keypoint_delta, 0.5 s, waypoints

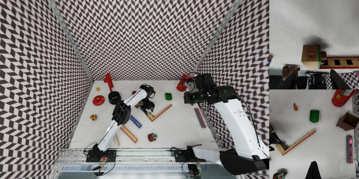R 337 515 336, -1 88 47, 100 -1 5, 0. L 120 743 344, 30 86 -40, 81 -1 59, 58. Camera 797, -1 78 63, 100 1 0

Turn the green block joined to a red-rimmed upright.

R500500500 L503514491502500500496497493
